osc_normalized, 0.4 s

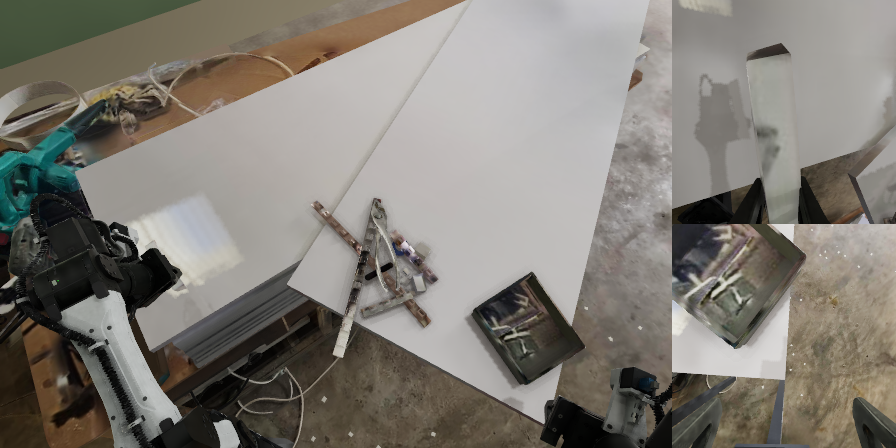R 281 -277 320, 48 1 -87, -1 -100 -2, 94. L 211 450 305, 48 4 -88, 77 -51 39, 23. Camera 97 52 970, 46 21 -86, 42 -91 0

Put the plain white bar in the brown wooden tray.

[0.000, 0.000, 0.000, 0.000, 0.000, 0.000, -1.00, -0.215, 0.218, -0.019, 0.154, 0.084, -0.037, 0.73]
